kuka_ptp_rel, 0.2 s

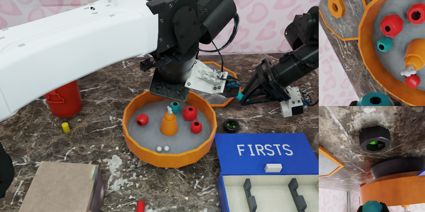R joints -3 122 98 -66 -42 100, 414 -218 98, 4 68 -74, -98 18 11, 16. L joints -50 120 118 -62 -23 65, 370 -34 189, 56 -5 -83, -78 32 -54, 34. Camera -56 19 543, 71 -4 -70, -6 -100 0

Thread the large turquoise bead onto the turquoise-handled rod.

R: GRIP(0.3)
L: PTP_REL {A1 0.51, A2 3.24, A3 1.17, A4 10.19, A5 -3.71, A6 13.32}
L: GRIP(22.6)
